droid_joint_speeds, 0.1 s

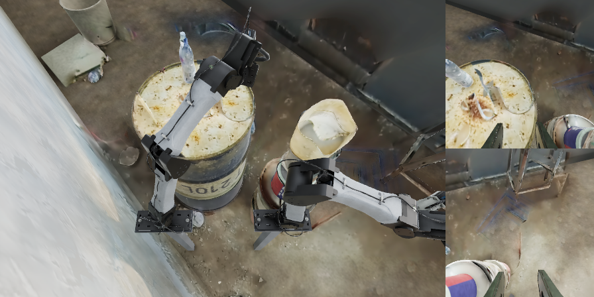R joints -107 78 60 -37 -34 -33, -5 -572 1062, 41 -62 -67, -87 -49 -8, 34. L joints -43 112 139 -68 -21 -13, 397 -69 1249, 76 -22 -61, -32 -95 -6, 34. Camera -195 -5 1842, 46 0 -89, -1 -100 -1

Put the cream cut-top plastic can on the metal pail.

[0.00, 0.00, 0.00, 0.00, 0.00, 0.00, 0.62, 0.09, 0.00, 0.05, -0.08, 0.02, 0.04, 0.62]
